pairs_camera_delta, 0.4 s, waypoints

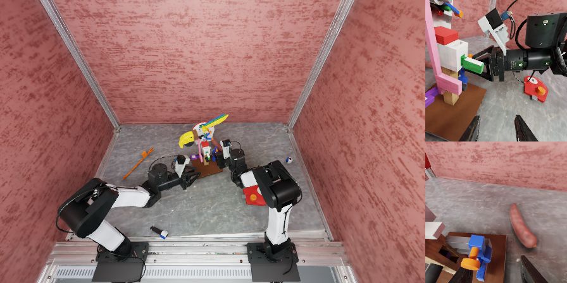R 37 62 974, -48 -41 78, 87 -30 38, 45. L -75 140 844, 85 -24 48, 53 47 -70, 35. Camera 889, 0 -64 -77

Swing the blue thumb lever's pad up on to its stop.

R: position x=-2 y=+1 z=+0 rotation rx=+2.1 ry=-5.3 rz=+14.6 grip=-1 | L: position x=+0 y=+0 z=+0 rotation rx=+0.0 ry=+0.0 rz=-0.1 grip=-1
